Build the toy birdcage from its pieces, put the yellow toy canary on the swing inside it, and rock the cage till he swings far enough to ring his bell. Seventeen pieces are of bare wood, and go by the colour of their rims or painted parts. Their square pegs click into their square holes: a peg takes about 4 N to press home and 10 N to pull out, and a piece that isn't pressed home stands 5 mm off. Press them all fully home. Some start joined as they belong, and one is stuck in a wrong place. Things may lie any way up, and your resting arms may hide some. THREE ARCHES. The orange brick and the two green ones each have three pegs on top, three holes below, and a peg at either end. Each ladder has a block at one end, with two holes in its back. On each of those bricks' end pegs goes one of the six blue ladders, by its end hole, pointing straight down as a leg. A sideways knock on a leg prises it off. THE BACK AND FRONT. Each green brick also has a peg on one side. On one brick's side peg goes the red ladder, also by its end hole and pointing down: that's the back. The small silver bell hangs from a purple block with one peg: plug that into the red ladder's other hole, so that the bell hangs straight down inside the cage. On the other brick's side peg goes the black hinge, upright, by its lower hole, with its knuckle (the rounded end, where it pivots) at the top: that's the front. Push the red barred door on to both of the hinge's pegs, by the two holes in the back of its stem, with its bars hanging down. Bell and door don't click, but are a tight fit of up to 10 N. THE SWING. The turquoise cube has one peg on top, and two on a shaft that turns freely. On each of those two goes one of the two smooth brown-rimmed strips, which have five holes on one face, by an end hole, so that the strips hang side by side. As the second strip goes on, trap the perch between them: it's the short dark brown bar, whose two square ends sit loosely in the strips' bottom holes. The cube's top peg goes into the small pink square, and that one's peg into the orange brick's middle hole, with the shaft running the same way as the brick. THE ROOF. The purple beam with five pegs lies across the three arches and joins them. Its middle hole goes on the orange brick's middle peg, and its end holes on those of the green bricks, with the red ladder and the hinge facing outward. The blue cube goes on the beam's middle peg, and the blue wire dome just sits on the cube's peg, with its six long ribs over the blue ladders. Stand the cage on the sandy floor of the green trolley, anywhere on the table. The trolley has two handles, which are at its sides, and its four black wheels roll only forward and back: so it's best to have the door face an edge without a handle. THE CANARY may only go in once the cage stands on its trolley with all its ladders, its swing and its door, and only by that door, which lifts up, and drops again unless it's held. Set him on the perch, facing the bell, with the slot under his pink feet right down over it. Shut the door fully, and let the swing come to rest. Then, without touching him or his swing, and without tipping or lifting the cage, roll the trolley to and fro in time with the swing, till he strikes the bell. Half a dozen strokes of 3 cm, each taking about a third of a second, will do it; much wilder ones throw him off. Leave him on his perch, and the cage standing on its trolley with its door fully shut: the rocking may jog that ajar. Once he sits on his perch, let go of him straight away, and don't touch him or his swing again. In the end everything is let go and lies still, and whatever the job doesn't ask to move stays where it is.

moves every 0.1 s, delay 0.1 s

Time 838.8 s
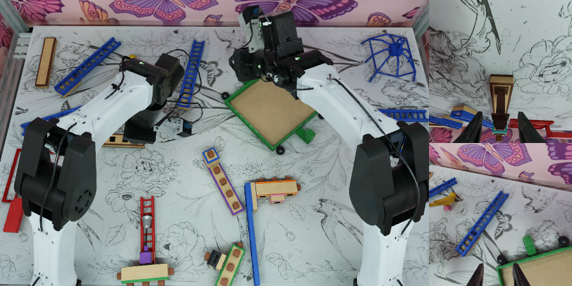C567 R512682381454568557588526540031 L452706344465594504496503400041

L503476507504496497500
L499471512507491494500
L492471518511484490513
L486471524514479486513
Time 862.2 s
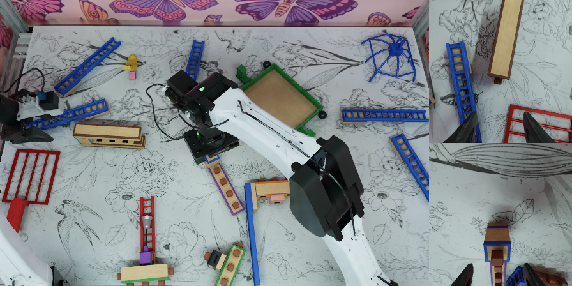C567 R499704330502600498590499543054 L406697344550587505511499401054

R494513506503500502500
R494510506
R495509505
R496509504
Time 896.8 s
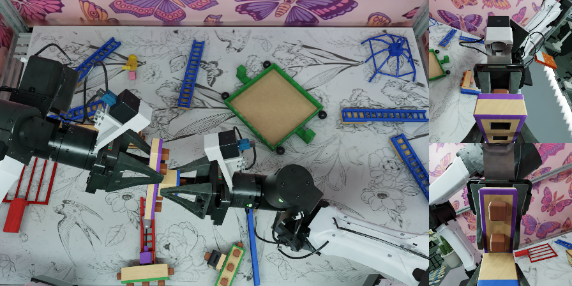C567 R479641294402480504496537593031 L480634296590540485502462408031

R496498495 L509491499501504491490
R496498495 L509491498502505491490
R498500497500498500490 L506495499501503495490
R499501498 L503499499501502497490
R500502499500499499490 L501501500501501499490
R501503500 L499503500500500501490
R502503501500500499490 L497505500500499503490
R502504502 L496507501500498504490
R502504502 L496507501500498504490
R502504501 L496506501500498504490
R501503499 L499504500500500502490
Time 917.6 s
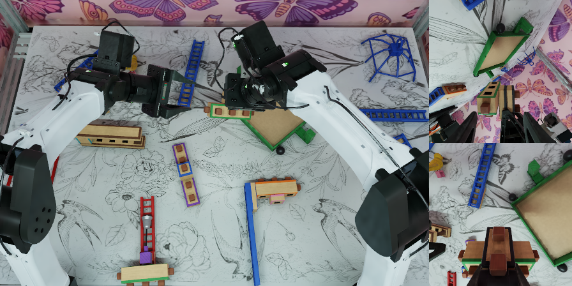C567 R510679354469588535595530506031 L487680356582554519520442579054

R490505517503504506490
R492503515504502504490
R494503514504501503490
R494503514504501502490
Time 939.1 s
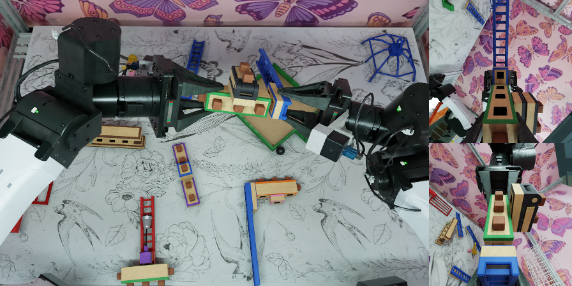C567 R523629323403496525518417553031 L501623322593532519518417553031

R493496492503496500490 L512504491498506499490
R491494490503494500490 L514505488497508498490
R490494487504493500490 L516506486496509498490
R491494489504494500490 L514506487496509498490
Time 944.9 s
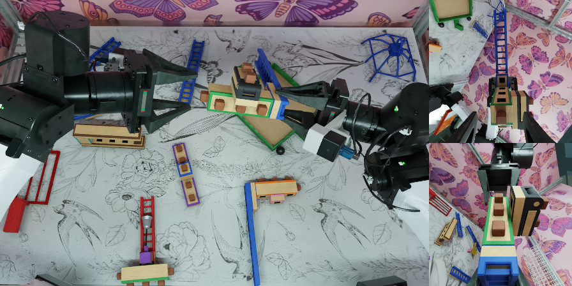C567 R522629323403496526518417553031 L488622325587539529523415547053

L427515500521495541500
L429524503519500546500
L437533511516508550500
L443542520512513551500
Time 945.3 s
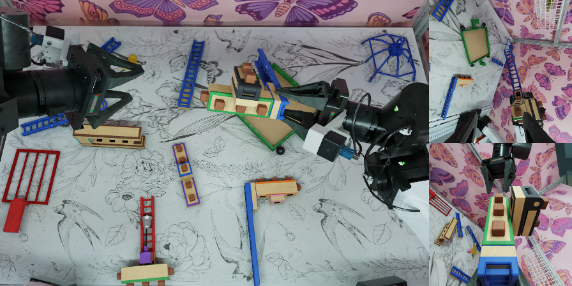C567 R522629323403496526518417553031 L467622328568557546549418529053

L450550528507520551500
L452551530505525550500
L456550533504530547500
L458549533502533545500
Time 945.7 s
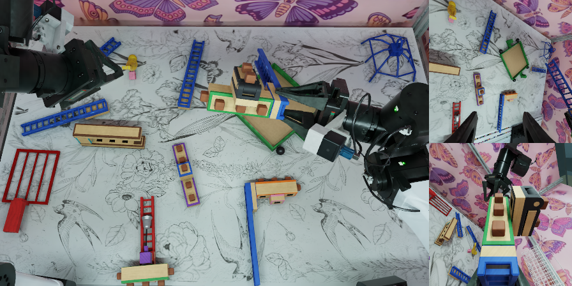C567 R522629323403496526518417553031 L454636339545579541584447509053

L461552534500536542500
L463554534498539540500
L465557532495540537500
L465558530493541535500
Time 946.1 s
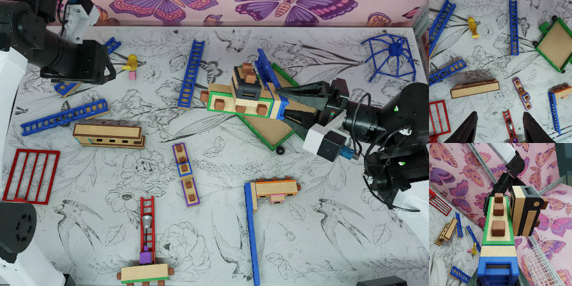C567 R522629323403496526518417553031 L445653352526592529595481476053

L466560526491543532500
L465561523489543530500
L464563518486544528500
L464563515484545526500
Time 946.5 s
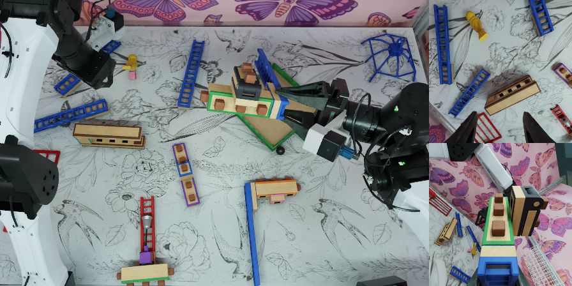C567 R522629323403496526518417553031 L438673363508599515579503439053

L465564510482545523500
L465563505480545521500
L470556499483534516500
L475549494487524512500
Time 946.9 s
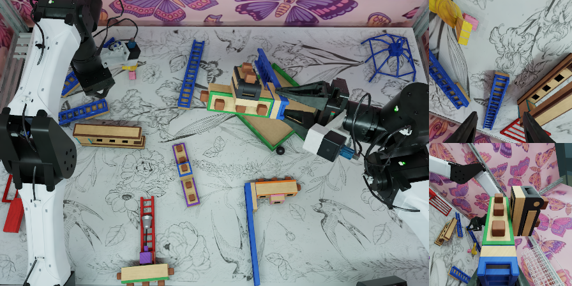C567 R522629323403496526518417553031 L430694369492600501545505411053

L482529493492514508500
L488515496496508505500
L492502500499504504500
L493501497498501503500
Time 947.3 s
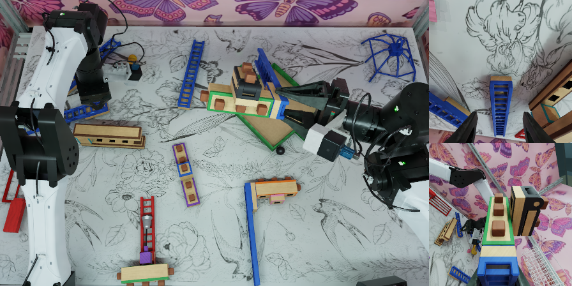C567 R522629323403496526518417553031 L426704368485599496530501404053

L494501495498500503500
L494501494497499502500
L495501494497499502500
L496501494497499501500
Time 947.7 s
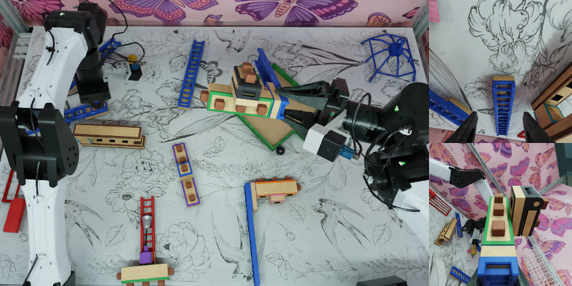C567 R522629323403496526518417553031 L426704369484599497529501404053

L497501495
L499501496
L500501497
hold
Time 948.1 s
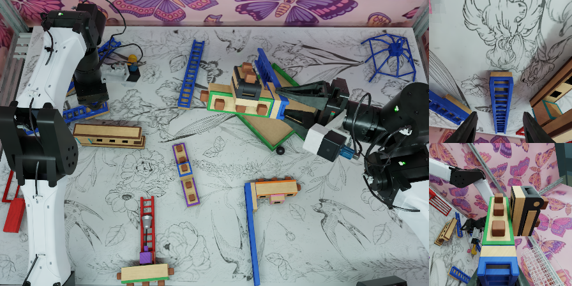C567 R522629323403496526518417553031 L425704367484598495529500404053

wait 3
L501505501
L500509502
L499512501
L499516501
L498518500
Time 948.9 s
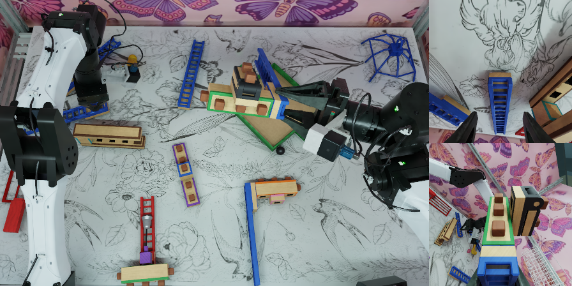C567 R522629323403496526518417553031 L425705367483598494529499404053

L498516503
L497514504
L497512505503500500500
L497512504
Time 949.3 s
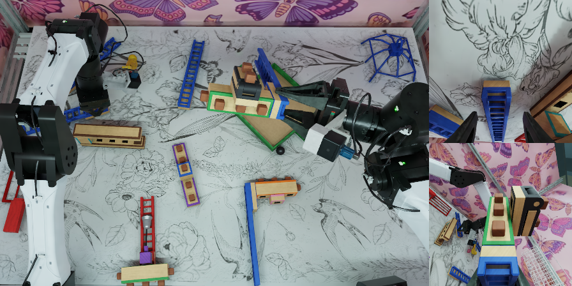C567 R522629323403496526518417553031 L424710366483598492530497404053

L498510504
L499506505503500500500
L499505505503501500500
L498506504
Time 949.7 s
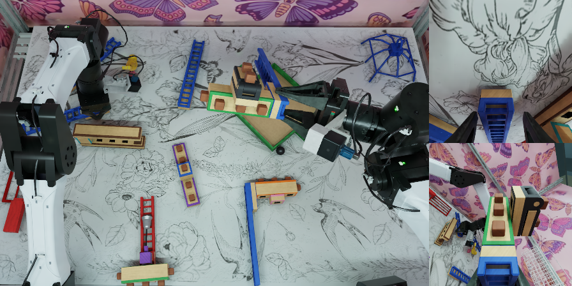C567 R522629323403496526518417553031 L423713366483598492530497405053

L498507502
L498504502
L499501503
L499499504
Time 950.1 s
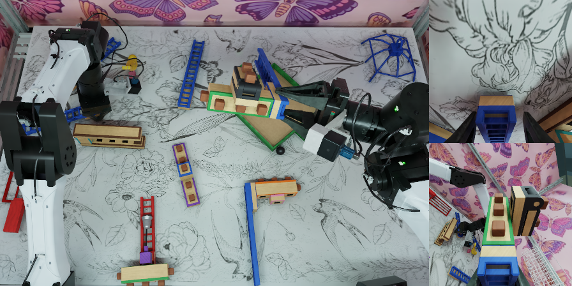C567 R522629323403496526518417553031 L423716366483598492530497405053

L500498503
L500498503
L500498503
L500498502
L500498501
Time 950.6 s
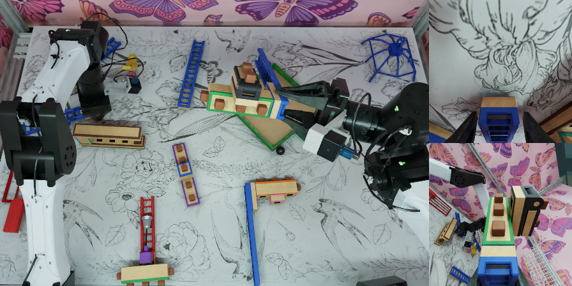C567 R522629323403496526518417553031 L423716366484598493529498404053

L500497501
L500496501
L500495501
L500495501
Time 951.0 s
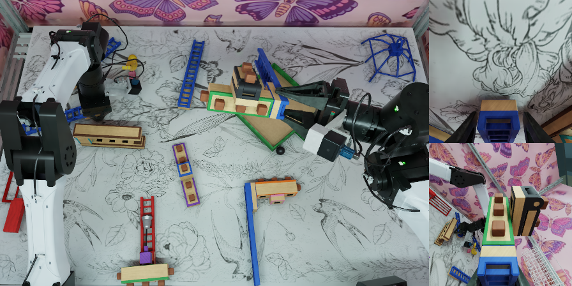C567 R522629323403496526518417553031 L423717366484598493529498404053

L500495501
L500495501
L500495501
L501495500501499499500
L501497500
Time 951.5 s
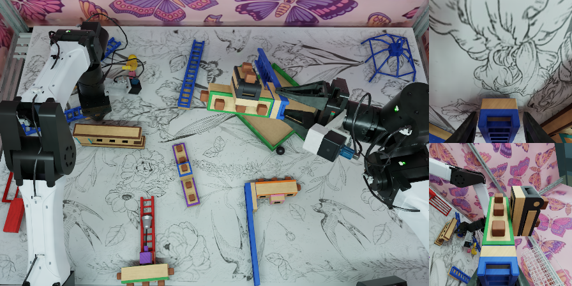C567 R522629323403496526518417553031 L423716366484598494529499404053

hold
hold
L500502499
L500502499
L501502499
L501502499
L501502499
L501502499
L501502499
L501502499
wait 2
L501501499499500500460
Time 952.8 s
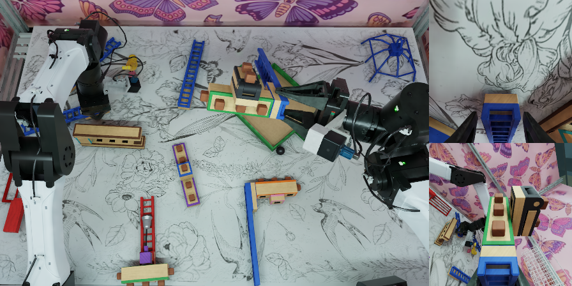C567 R522629323403496526518417553031 L423715367484598495529500404053

L501501499499500500460
L501501499499500500464
L500501500500500500470
L501501501500500500470
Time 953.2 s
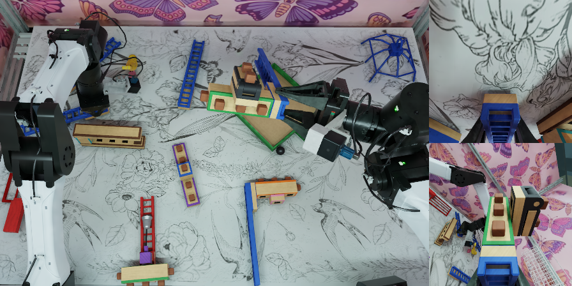C567 R522629323403496526518417553031 L423715366484598494530499405031

L500501501500500500470
hold
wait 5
L500502500
L500502500
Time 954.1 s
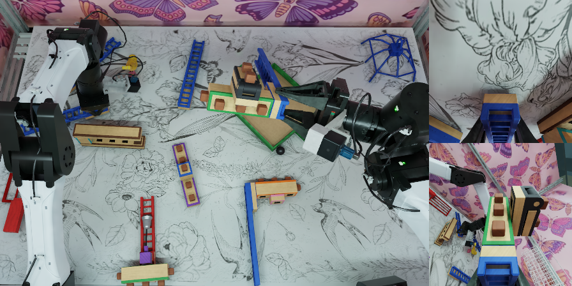C567 R522629323403496526518417553031 L423715367484598494530500405031

L500503500
L500503499
L500502499
hold
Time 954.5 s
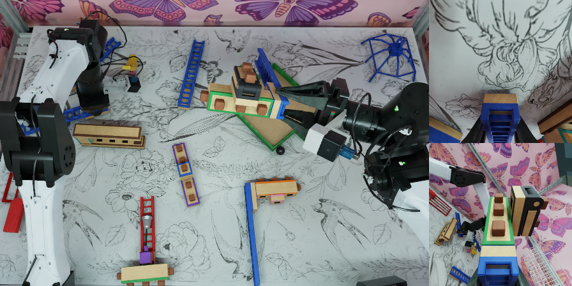C567 R522629323403496526518417553031 L423715367484598494530499405031

hold
R503511500502501499490 L500497499
R507521500503502498490 L500493499
R511537499506503497490 L502480500501501499490
R514548497507504496490 L503467501
R515550493509504496490 L514454504510504491490
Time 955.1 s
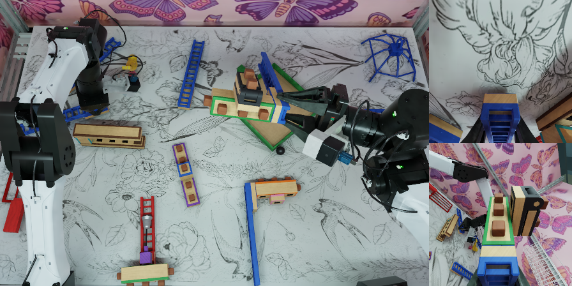C567 R524635323404497528518416552031 L423713367484598494530499405031

R515546491512503495490 L524445506517506483490
R513538489513502496490 L533436503524510476490
R511532488512502496490 L539424509532513472490
R506520490510501497490 L540419510537516471490
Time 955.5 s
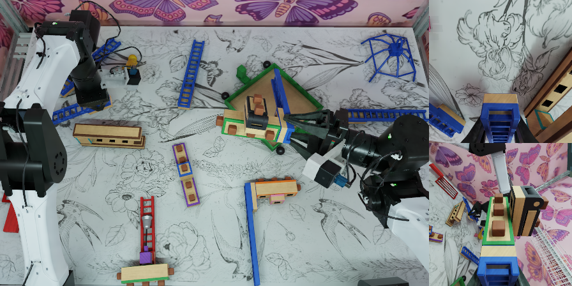C567 R529649321406499533517413546031 L429702365499600503527503404031

R503511493507500498490 L541420509540518472490
R501503495506499499490 L542425502540520473490
R501503496504499499490 L543426497541522475490
R501504496 L545426492541525477490
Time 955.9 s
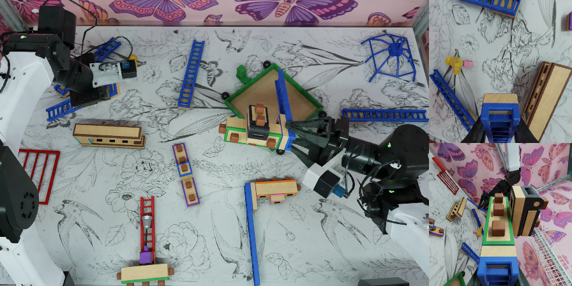C567 R530652320406499533516410541031 L440683361528592529518525405031

R501505496 L545426488542526478490
R500505496 L548429482542528480490
R500504497 L551433475541529481490
R500501498 L554439470540531482490
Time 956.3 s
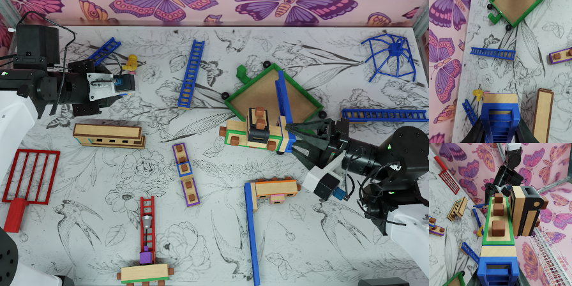C567 R530653320406499533515409540031 L451668353554571545507550413031

L558443466539532483490
L562450464536534484490
L563455463533534485490
L562460460530533486490
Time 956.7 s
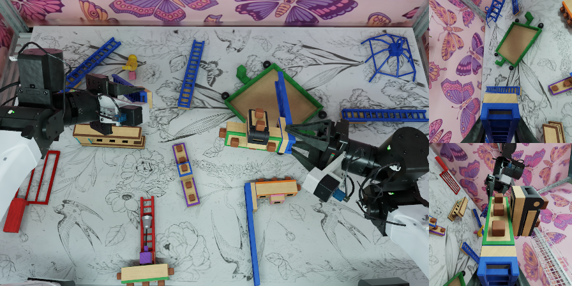C567 R530653319406499533515409540031 L467659342576549542495570429031

L560465457528533486490
L556468455526530487490
L553469455524528487490
L544473467520519490490
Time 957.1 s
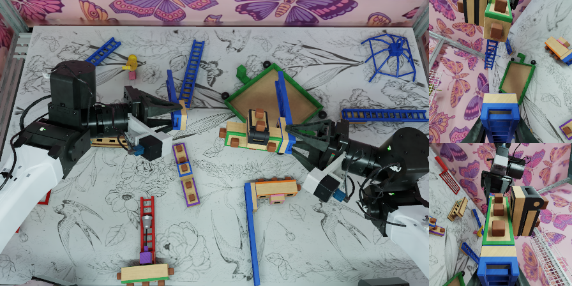C567 R530653319406499533515409539031 L486656329591533523484581444031

L537475480517511492490
L521477491513505494490
L510482498510501495490
L502486502508499496490
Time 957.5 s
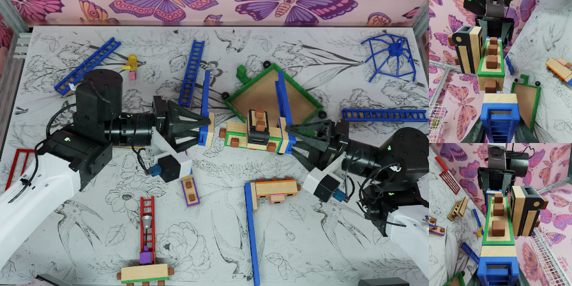C567 R530653319406499533515409539031 L497652322596526512482587454031

L501488502507499497490
L501490501506499497490
L500490500506499497490
L500492500505499498490
